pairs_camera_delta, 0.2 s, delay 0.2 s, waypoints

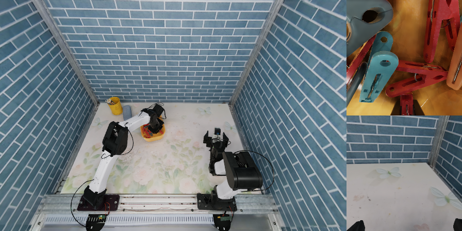R 265 113 890, 22 -65 73, 97 9 -20, 92. L -103 108 1032, 17 47 87, 66 -71 25, 12. Camera 879, 1 -64 -77

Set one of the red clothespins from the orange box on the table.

L: position x=+5 y=-50 z=-52 rotation rx=+5.1 ry=+3.3 rz=-0.5 grip=-12
